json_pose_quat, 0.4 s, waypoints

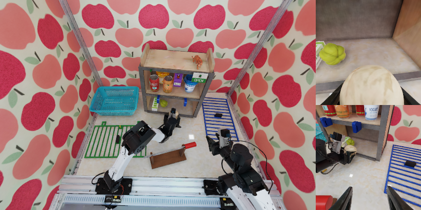R 218 -237 205, 90 27 -33, 28 -96 0, 55. L 456 -48 59, 93 -26 -27, -27 -96 0, 70. Camera -94 55 867, 62 1 -78, 2 -100 0
{"right": {"position": [0.218, -0.237, 0.205], "rotation": [0.081, -0.808, -0.117, -0.572], "gripper": 0.055}, "left": {"position": [0.456, -0.048, 0.059], "rotation": [0.081, 0.789, -0.107, 0.600], "gripper": 0.070}}

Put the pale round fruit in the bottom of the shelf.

{"left": {"position": [0.523, -0.065, 0.055], "rotation": [0.082, 0.788, -0.119, 0.599], "gripper": 0.057}}
